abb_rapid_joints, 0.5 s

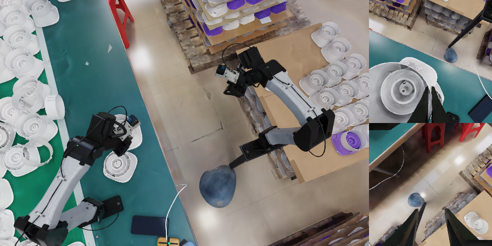R joints 9 73 65 -60 -19 -36, 270 -303 475, 31 37 -88, 75 -66 -2, 52. L joints -45 76 74 -61 12 20, 199 154 507, 17 -46 -87, -92 -38 2, 7. Camera -83 36 1374, 29 -11 -95, -37 -93 0
T_ROB_R: MoveAbsJ [8.6,73.0,65.0,-59.7,-18.5,-35.7], vmax, fine, tool0;
T_ROB_R: g_MoveTo 51.6;
T_ROB_L: MoveAbsJ [-44.7,76.3,74.3,-60.7,12.1,20.0], vmax, fine, tool0;
T_ROB_L: g_MoveTo 7.1;

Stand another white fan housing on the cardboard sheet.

T_ROB_R: MoveAbsJ [20.0,77.5,72.3,-61.3,-17.9,-34.2], vmax, fine, tool0;
T_ROB_R: g_MoveTo 52.2;
T_ROB_L: MoveAbsJ [-54.2,82.3,76.0,-56.1,9.0,16.7], vmax, fine, tool0;
T_ROB_L: g_MoveTo 0.0;
